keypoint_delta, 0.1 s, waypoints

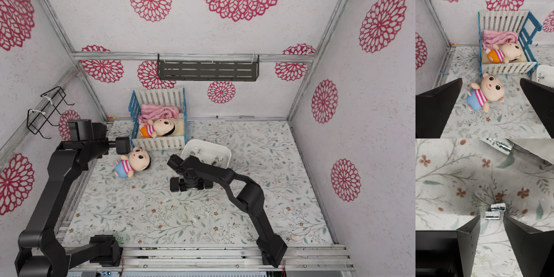R -76 862 401, -2 99 12, 99 0 10, 34. L -372 594 471, 1 63 77, 100 -1 0, 86. Camera 881, 0 77 63, 100 0 0

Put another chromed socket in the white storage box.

R500504501505501499496501499 L500500500501500500501499500
